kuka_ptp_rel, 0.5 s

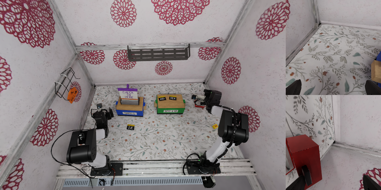R joints -18 105 58 18 -7 -93, 496 -439 127, 88 -16 -45, 44 -8 89, 82. L joints 7 89 23 45 -9 -3, 387 375 100, 91 25 -34, 27 -96 -1, 92. Camera -115 52 888, 64 1 -77, -2 -100 -3

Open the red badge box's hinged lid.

R: PTP_REL {A1 0.40, A2 4.45, A3 7.79, A4 -5.70, A5 0.50, A6 -0.15}
R: GRIP(80.2)
